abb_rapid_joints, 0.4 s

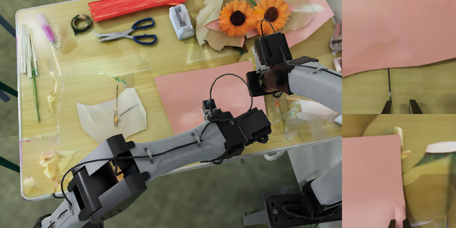R joints 11 97 51 -22 6 8, 347 -262 23, 36 -4 -93, 3 -100 5, 8. L joints -70 128 100 -57 -11 -74, 180 -99 28, 20 -1 -98, 6 -100 2, 19. Camera -25 22 852, 36 -3 -93, -13 -99 -2
T_ROB_R: MoveAbsJ [10.9,97.4,50.5,-22.5,6.0,7.7], vmax, fine, tool0;
T_ROB_R: g_MoveTo 8.5;
T_ROB_L: MoveAbsJ [-70.3,128.4,99.9,-57.1,-11.1,-73.5], vmax, fine, tool0;
T_ROB_L: g_MoveTo 19.3;

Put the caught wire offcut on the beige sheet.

T_ROB_R: g_MoveTo 2.2;
T_ROB_L: MoveAbsJ [-69.4,129.8,96.9,-54.8,-11.1,-72.6], vmax, fine, tool0;
T_ROB_L: g_MoveTo 20.0;
